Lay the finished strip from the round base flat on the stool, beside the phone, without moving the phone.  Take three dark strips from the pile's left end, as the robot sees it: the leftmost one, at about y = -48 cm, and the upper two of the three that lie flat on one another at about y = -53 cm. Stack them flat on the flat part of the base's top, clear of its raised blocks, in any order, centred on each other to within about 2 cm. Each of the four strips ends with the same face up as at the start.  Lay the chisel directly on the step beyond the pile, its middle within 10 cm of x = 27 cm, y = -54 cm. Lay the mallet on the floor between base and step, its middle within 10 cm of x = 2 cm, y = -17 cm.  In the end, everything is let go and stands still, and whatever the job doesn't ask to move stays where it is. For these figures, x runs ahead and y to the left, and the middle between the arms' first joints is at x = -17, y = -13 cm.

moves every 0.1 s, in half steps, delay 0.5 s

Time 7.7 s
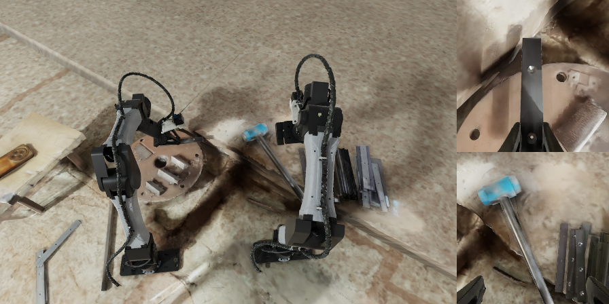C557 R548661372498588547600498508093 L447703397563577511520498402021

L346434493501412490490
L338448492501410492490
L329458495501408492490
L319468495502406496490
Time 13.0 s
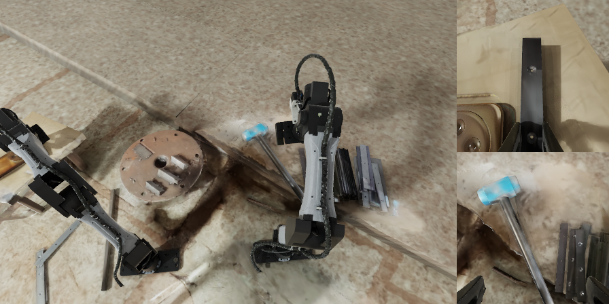C557 R548661372498588547600498508093 L316688388451572549570499572021

L503526508
L503526508
L503522506
L505518505
L508518503
L508518501
L508518501
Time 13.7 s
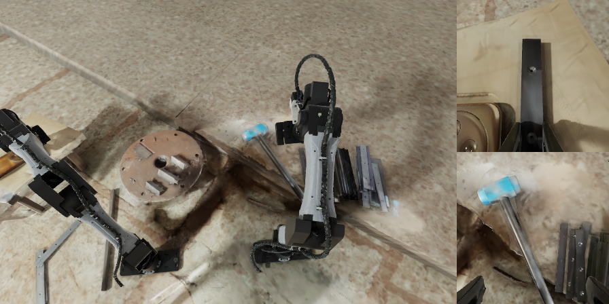C557 R548661372498588547600498508093 L316689388451572549570499572021

L508518501
L506516501
L506516501
L506516501
L506516501
L506516501
R493516511498494500494 L506510501497500496514
R485532520496490500494 L506504501497500496511
R471564541490480499484 L506504499497500496510
R458584559488470499487 L503504488
R446604580486464496481 L504488484498498498500
R440612589488460497487 L504472484500498500500
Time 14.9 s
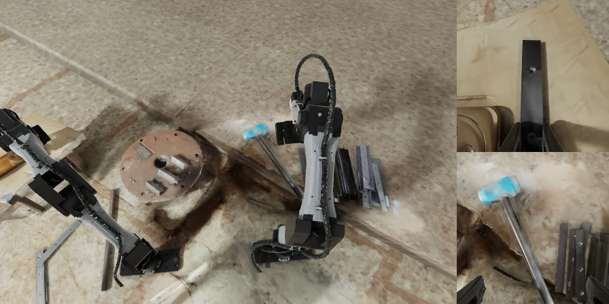C557 R548661373498588547600498508091 L316689389451572549570499572022

R436602591492458497483 L508450481
R438592591494458497489 L513428477
R446564578496464500495 L524410467
R452546562496468500500 L536396456
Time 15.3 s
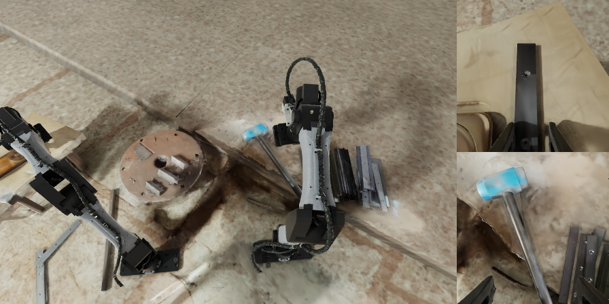C557 R543674379494592538598498518069 L316689391451572550570499571032

R469514540502478500500 L538400452505498505500
R479492526506484503500 L541390449509498507500
R485486510505490505500 L532390458511498511500
R487488506503492504500 L521402464511498511500
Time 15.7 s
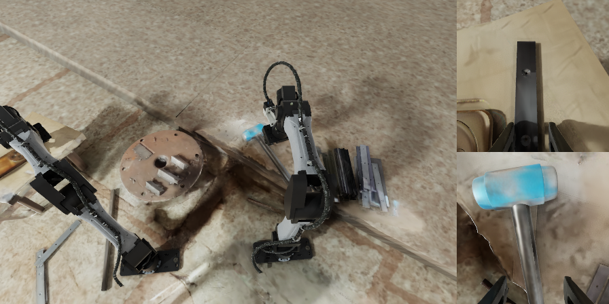C557 R534692391491596528593498537052 L317687390453574548571499571032

R487490504501494504500 L511418473511498511500
R487490504501494504500 L509430475509496509500
R490492503501496504500 L507430475509496509500
R492498499 L507428477509496509500
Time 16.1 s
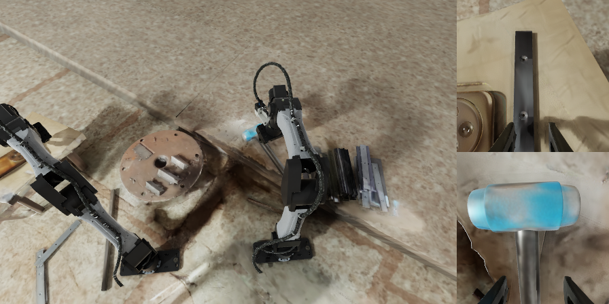C557 R531695395490596527590498544052 L322683387455576547571499571032

R494504497 L507430479509498511500
R496504498 L504438482509498509500
R498504498 L501456488507498507500
L497482494
